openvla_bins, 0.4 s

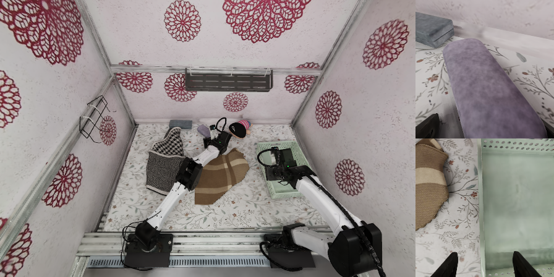R 323 164 849, 5 14 99, 99 -11 -4, 58. L 20 -5 1161, -35 -34 87, 92 -28 26, 93. Camera 902, 2 -64 -77

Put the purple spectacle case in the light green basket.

128 128 128 128 128 128 164 128 128 128 128 128 128 230
